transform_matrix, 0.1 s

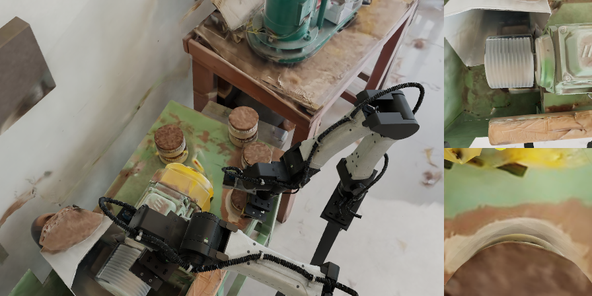R 232 -48 26, 46 18 -87, 38 -92 1, 94. L 273 273 316, 49 0 -87, 1 -100 0, 94. Camera -35 513 1334, 27 -44 -86, -85 -52 0
right matrix: 0.803 0.383 0.457 0.232 0.339 -0.924 0.178 -0.048 0.490 0.012 -0.871 0.026; gripper: 0.094
left matrix: 0.873 0.011 0.488 0.273 0.011 -1.000 0.003 0.273 0.488 0.003 -0.873 0.316; gripper: 0.094

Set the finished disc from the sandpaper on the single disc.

right matrix: 0.803 0.398 0.444 0.231 0.350 -0.918 0.189 -0.047 0.482 0.004 -0.876 0.024
